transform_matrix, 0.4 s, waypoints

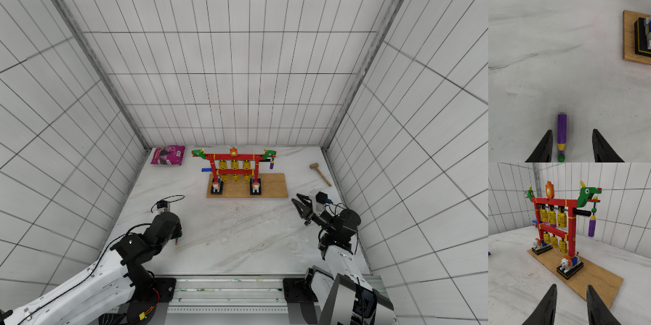R 277 -265 184, 74 67 -4, 67 -74 -1, 30. L 221 235 88, 68 6 -73, 18 -98 8, 41. Camera -47 -62 794, 64 1 -77, 0 -100 -1
right matrix: 0.031 0.670 0.741 0.277 0.020 -0.742 0.670 -0.265 0.999 -0.006 -0.037 0.184; gripper: 0.030
left matrix: 0.709 0.178 0.682 0.221 0.185 -0.981 0.063 0.235 0.681 0.081 -0.728 0.088; gripper: 0.041

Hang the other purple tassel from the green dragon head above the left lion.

right matrix: 0.032 0.670 0.741 0.277 0.020 -0.742 0.670 -0.265 0.999 -0.006 -0.037 0.184
left matrix: 0.760 0.164 0.629 0.209 0.131 -0.986 0.099 0.245 0.636 0.007 -0.771 0.070
